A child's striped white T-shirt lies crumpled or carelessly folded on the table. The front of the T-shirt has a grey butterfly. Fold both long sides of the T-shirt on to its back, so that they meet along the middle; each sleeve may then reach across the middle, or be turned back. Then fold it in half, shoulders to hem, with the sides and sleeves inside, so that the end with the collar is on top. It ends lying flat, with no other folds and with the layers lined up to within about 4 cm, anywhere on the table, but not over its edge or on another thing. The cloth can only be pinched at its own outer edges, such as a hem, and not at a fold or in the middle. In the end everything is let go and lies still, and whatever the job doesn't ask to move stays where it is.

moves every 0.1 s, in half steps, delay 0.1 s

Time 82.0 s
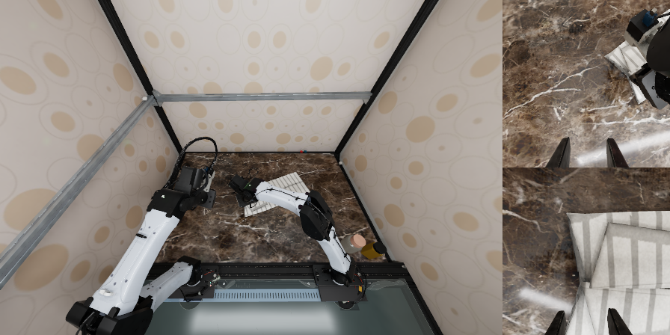C550 R495687348488594532593500537036 L459643331514583554597500475031

R495524518
R498518516
R501520513
R504522512
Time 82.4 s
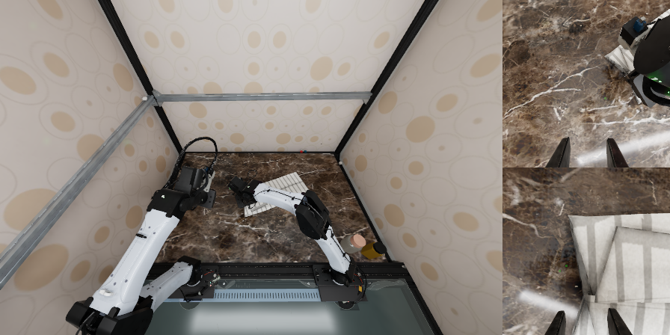C550 R493691349487594532593500537036 L459643331514583554597500475031

R506524511
R506524511
R506520511
R506514511
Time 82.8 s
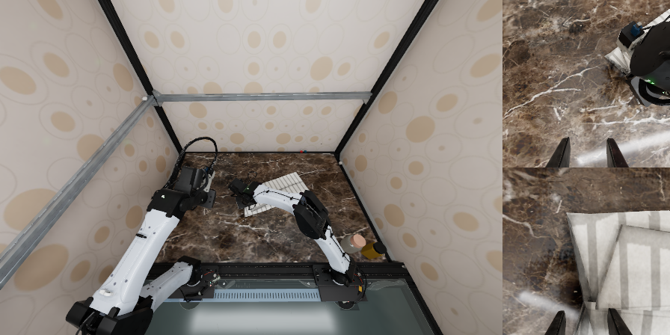C550 R493694350487594533593500537036 L459643331514583554597500475031

R506508511
R507508509
R508508507
R508508507
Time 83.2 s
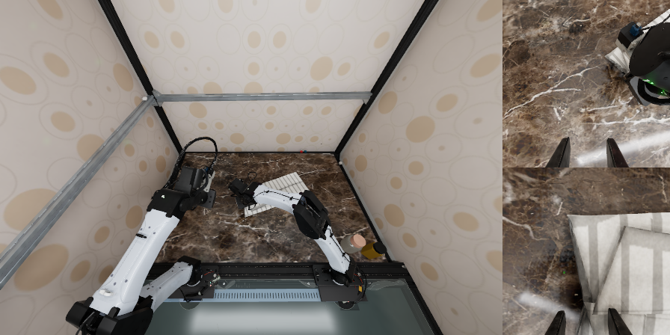C550 R493694350486593533593501537036 L459643331514583554597500475031

R508508507
R505508504498500499464
R503508499498498499464
R501506496498498499485
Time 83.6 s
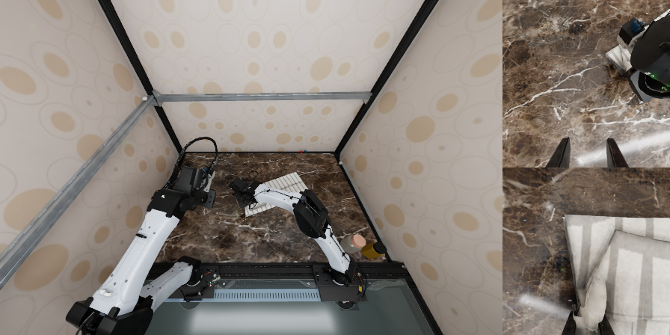C550 R494694352486593534593501536014 L459643331514583554597500475031

R501506492496498499488
R501506492496498499488
R501506492496498499488
R503506493
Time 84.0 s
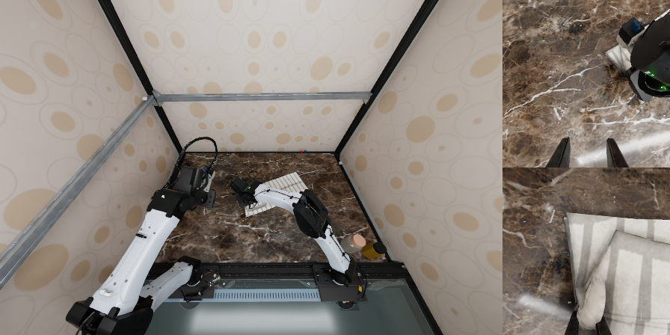C550 R494694352486593534593501536012 L459643331514583554597500475031

R502504494
R502504494
R502504494
R504504495
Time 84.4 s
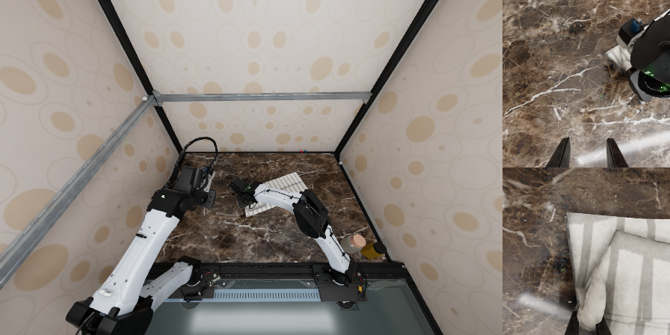C550 R494695352486593534593501536012 L459643331514583554597500475031

R503504497
R503504497
R503504497
R503504497
R503502497
R503502497
R503502499
R503502499
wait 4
R516460502497500507490
R529418507494500515490
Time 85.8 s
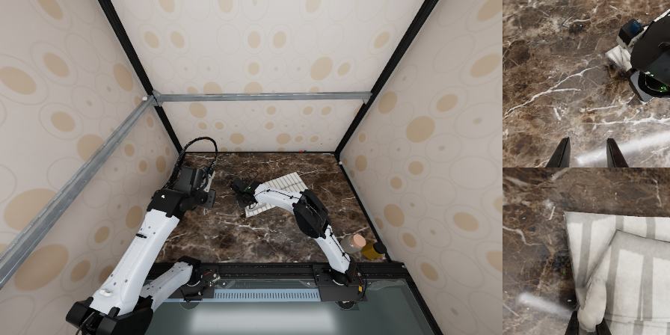C550 R494695351486593533593501537012 L459643331514583554597500475031

R541376511491500522490
R544336519494502528490
R519348522502502529490
R514334525507500533490
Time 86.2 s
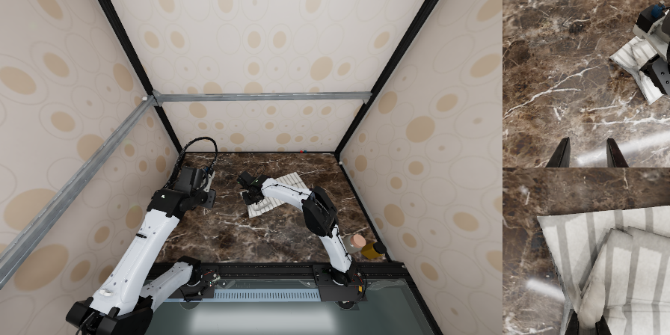C550 R503688351484596522594507534012 L459643331514583554597500475031

R515324527509498538490
R508348524511498532490
R523332536514498535490
R511360534516498530490
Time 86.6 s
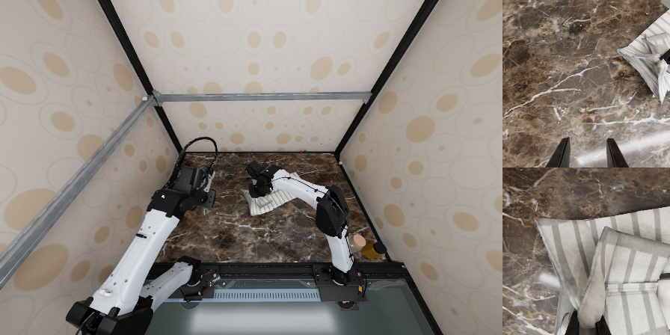C550 R508676352477596518593516533012 L459643331514583554597500475031

R528350534513498533490
R548342542514498535490
R536356535516498532490
R551346541519498533490
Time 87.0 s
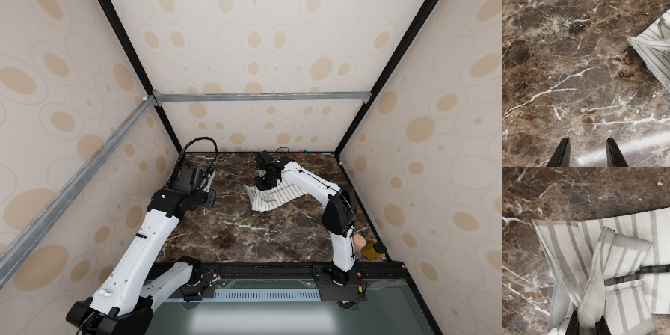C550 R514668355471595514592523531012 L459643331514583554597500475031

R548358537520496531490
R553362535518496531490
R560366538520496531490
R538382529522496526490
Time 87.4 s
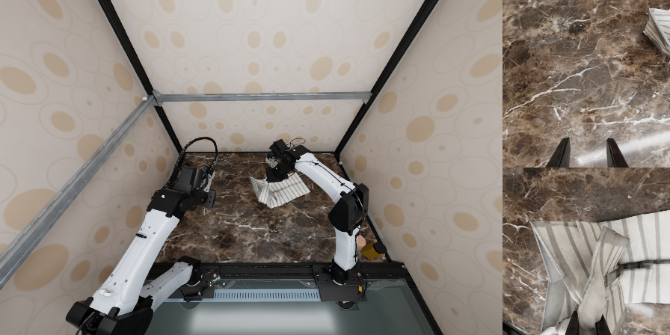C550 R526657361463592512591533527012 L459643331514583554597500475031

R538390525522494526490
R545394528522494526490
R557394535522494526490
R573404545524496522490
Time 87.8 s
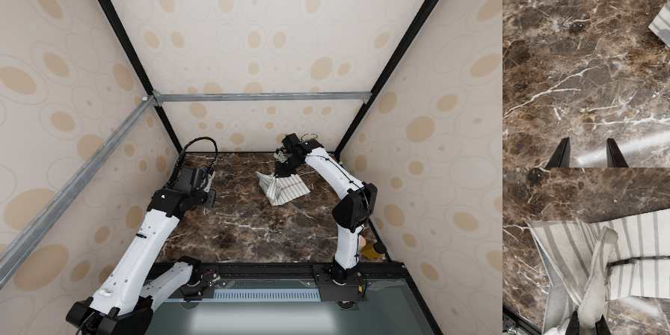C550 R535653364457590510588540525012 L459643331514583554597500475031

R575420544526494516490
R570442540524492511490
R565464538522490509490
R565476544521492506490
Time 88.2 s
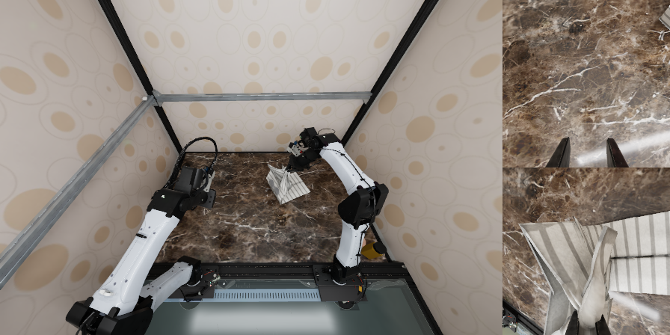C550 R549648370453587512587543525012 L459643331514583554597500475031

R566486546522492504490
R541478537522492504490
R540482537522492504490
R543486538524492505490
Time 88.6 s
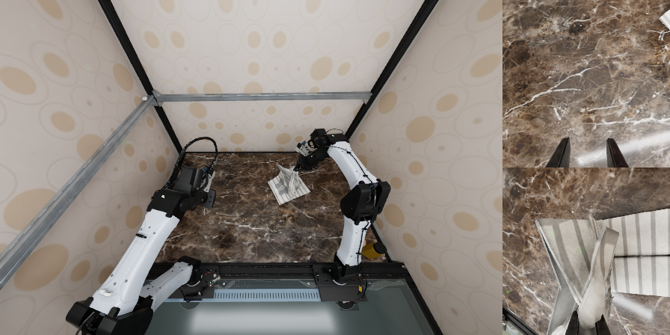C550 R561653374453588512587543525012 L459643331514583554597500475031

R554498544522494504490
R561514547519496505490
R560524551521496508490
R554528549520494510490
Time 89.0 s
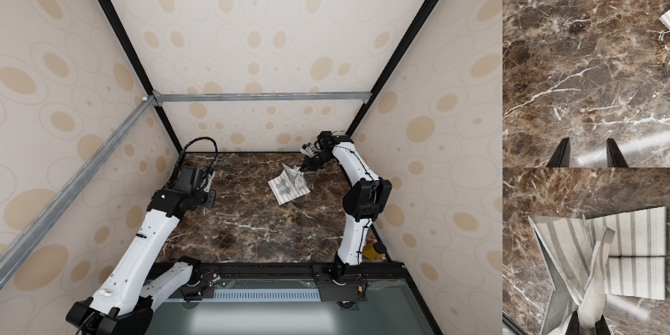C550 R570658376452587511586544525012 L459643331514583554597500475031

R545530549521494512490
R541532550523494513490
R537536548523494513490
R524512543524496509490
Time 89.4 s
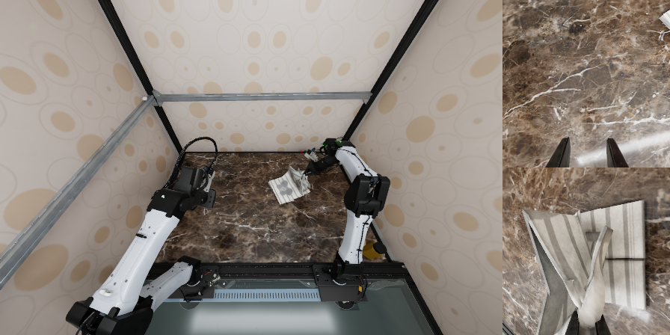C550 R578668379449586509584548524012 L459643331514583554597500475031

R520510544522496515490
R516508542520496520490
R518512543517498524490
R517504541516498519490
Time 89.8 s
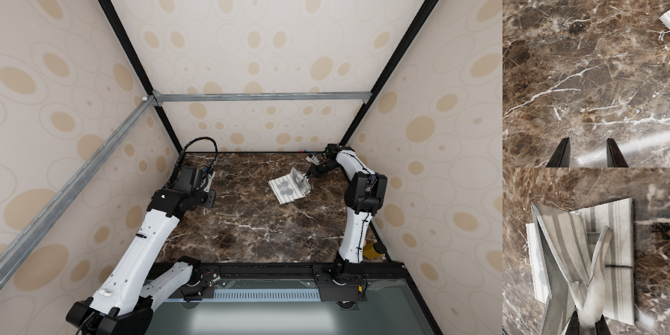C550 R582679380443582507580555523012 L459643331514583554597500475031

R511492538519498518490
R506478541523498517490
R506474541523498517490
R508476540520500516490
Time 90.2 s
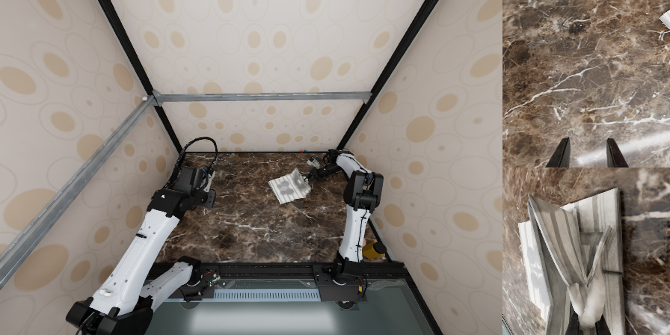C550 R584685381437577504576561521012 L459643331514583554597500475031

R508476540520500514490
R507474537518500513490
R507474533518500513490
R508478531517500511490
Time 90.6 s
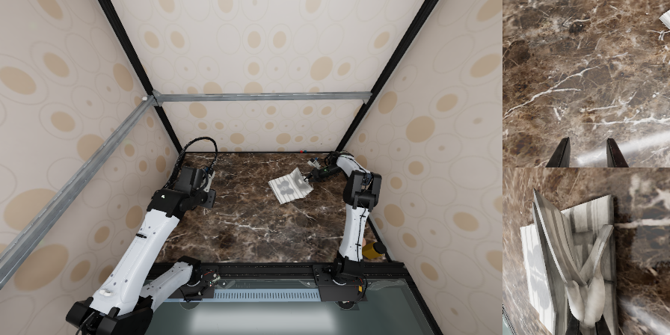C550 R585688383431572505571567521012 L459643331514583554597500475031

R507476526516500508490
R507474526516500504490
R507474526515500501490
R508472524515500499490
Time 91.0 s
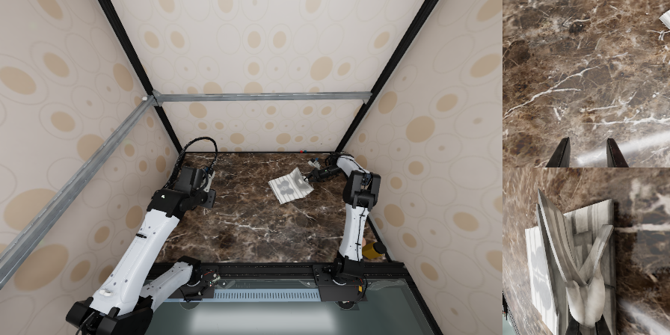C550 R585689383428569505568570521012 L459643331514583554597500475031

R508474524515500499490
R508474524515500499490
R507474522513500499490
R504480517511500500490
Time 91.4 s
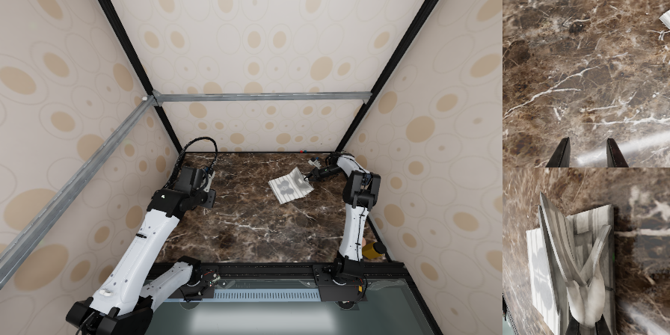C550 R585687384428569507568570523012 L459643331514583554597500475031

R503486510508500501490
R500490506
R498492506
R499492504
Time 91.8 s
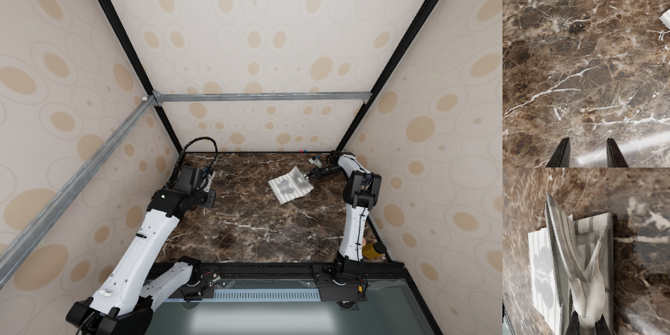C550 R586686386428569508568569524012 L459643331514583554597500475031

R499492502
R500494500
R500494500
R500494500
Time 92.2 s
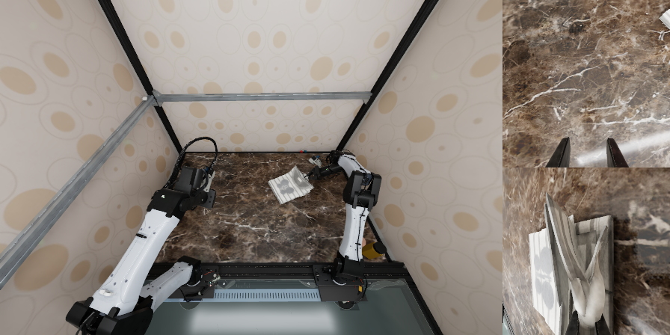C550 R586686386427568509568569525012 L459643331514583554597500475031

R500494500
R500494500
R501496498
R500494500
R500494500
R500496500
R500496500
R500496500
R500496500500500500521
R500496500500500500521
R500496500500500500517
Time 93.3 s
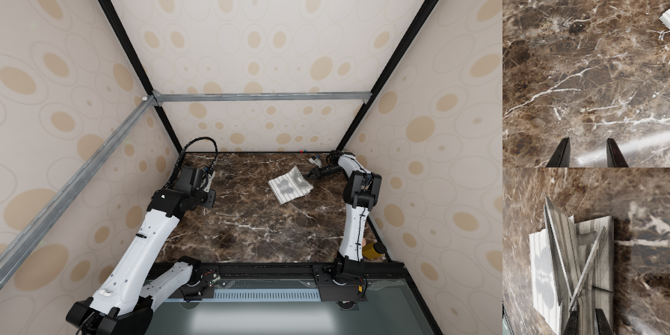C550 R586686386427568509568569525014 L459643331514583554597500475031

hold
hold
hold
R511472498
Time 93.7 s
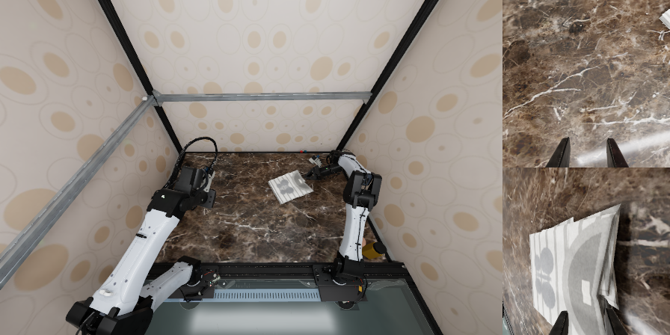C550 R586686386427568509568569525031 L459643331514583554597500475031

R525446497
R533424493
R532420484
R506434462492496488500
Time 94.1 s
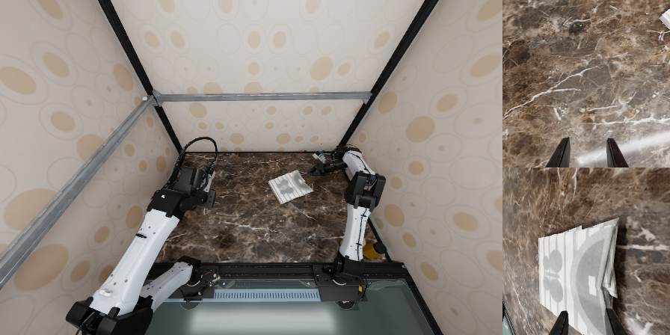C550 R590676388428568514569567528031 L459643331514583554597500475031

R483446444488494474500
R465458433488494459500
R454464431491494450500
R452484435497498445506
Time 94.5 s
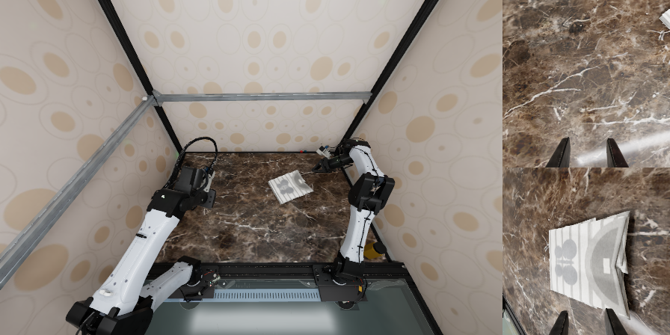C550 R589663381435575512575559530031 L459643331514583554597500475031

R462506443501504442506
R471514453509512443500
R477508464517516444500
R480500473522520448500
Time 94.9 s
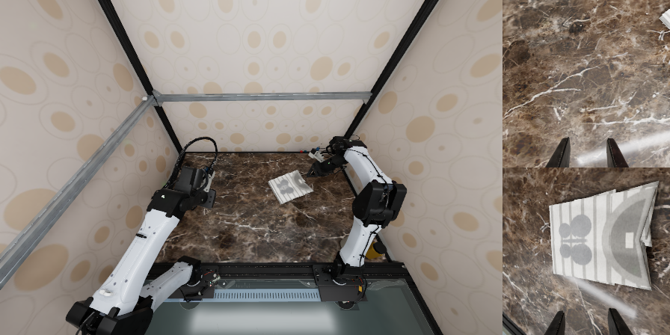C550 R579659368455588512586539533037 L459643331514583554597500475031

R485492484525520456500
R491494495522522464500
R502506505514520473500
R505510508513518477500
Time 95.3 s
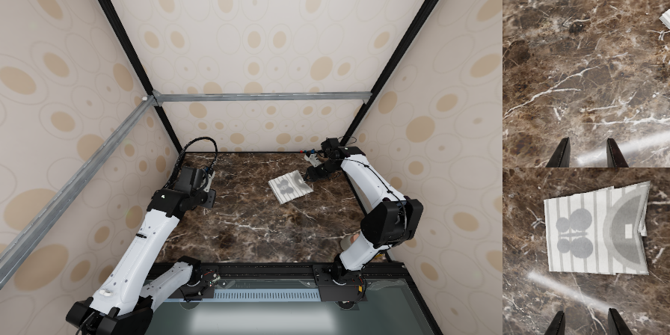C550 R573654362472593524592519533037 L459643331514583554597500475031

R502512505512516479500
R497510501512514481500
R495502502513514483500
R498502506512514485500
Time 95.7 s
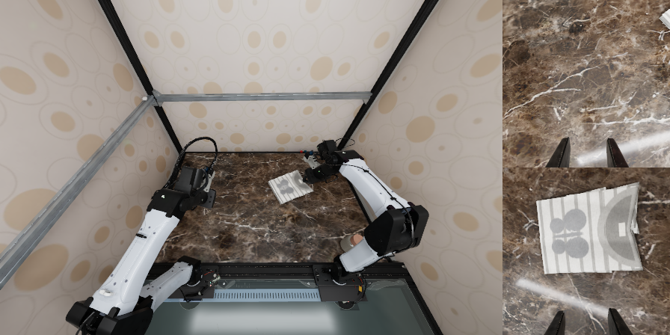C550 R572653360480593530595511530037 L459643331514583554597500475031

R500506504512514485500
R499508504509512486500
R498506506509512486500
R500508511508510490500
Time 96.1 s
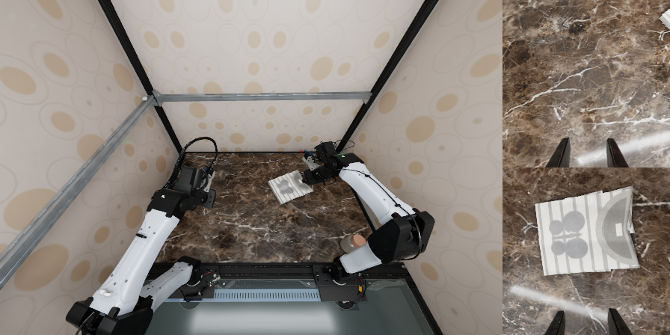C550 R571652358484592535596506528037 L459643331514583554597500475031

R504512512505508491500
R506514513505508493500
R506514513503506493500
R506514513503506493500
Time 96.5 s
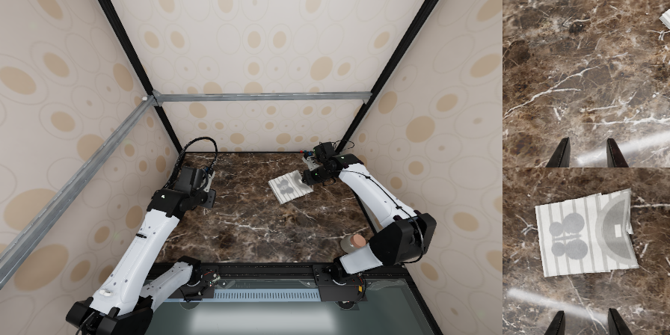C550 R570651358486592536596504527037 L459643331514583554597500475031

R504512512503506493500
R503512510502506494500
R502510507
R502508507
